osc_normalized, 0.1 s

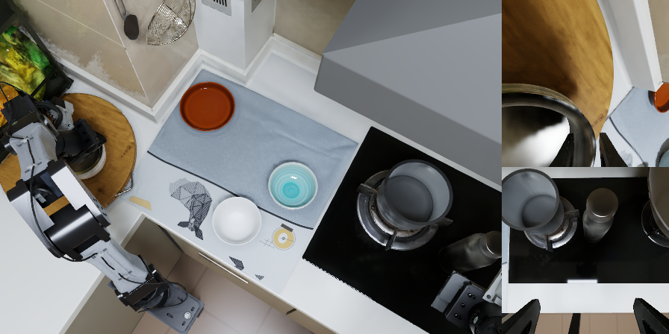R 279 -288 271, 49 0 -87, -1 -100 0, 92. L 220 533 73, 50 -9 -86, 73 -48 48, 26. Camera 42 7 1055, 29 17 -94, 51 -86 0

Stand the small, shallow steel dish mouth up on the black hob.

[0.000, 0.000, 0.000, 0.000, 0.000, 0.000, -1.00, -0.003, 0.001, -0.001, 0.000, 0.000, 0.000, 0.45]
